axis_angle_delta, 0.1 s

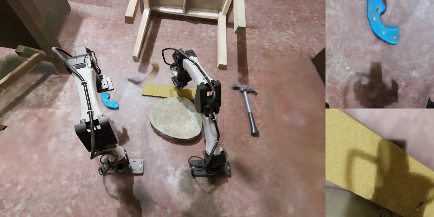R 439 -73 79, -1 0 -100, 47 -88 -1, 1. L 287 325 243, 21 9 -97, 34 -94 -1, 90. Camera -162 40 915, 48 -1 -88, 2 -100 2

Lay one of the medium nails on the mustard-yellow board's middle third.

right position: 0.7 -0.4 -2.8; rotation: 0.01 0.05 -1.00 15.4; gripper: 0.0
left position: 0.0 0.0 0.0; rotation: -0.04 -0.07 -1.00 0.1; gripper: 9.2
